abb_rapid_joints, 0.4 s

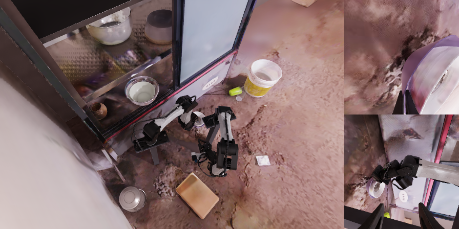R joints 153 166 74 -69 38 80, -67 -78 307, 95 20 -25, 25 3 97, 51. L joints -65 184 85 39 -3 -95, 183 -147 75, 25 -42 -87, 43 -76 49, 3. Camera -445 258 1488, 48 -18 -86, -35 -94 0
T_ROB_R: MoveAbsJ [152.6,166.4,73.9,-68.9,37.9,79.6], vmax, fine, tool0;
T_ROB_R: g_MoveTo 51.1;
T_ROB_L: MoveAbsJ [-65.3,184.4,84.7,39.0,-2.9,-94.6], vmax, fine, tool0;
T_ROB_L: g_MoveTo 3.2;

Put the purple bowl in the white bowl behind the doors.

T_ROB_R: MoveAbsJ [150.5,161.5,71.3,-65.3,42.0,82.0], vmax, fine, tool0;
T_ROB_R: g_MoveTo 49.6;
T_ROB_L: MoveAbsJ [-65.3,179.6,81.7,42.4,-3.2,-95.0], vmax, fine, tool0;
T_ROB_L: g_MoveTo 0.0;
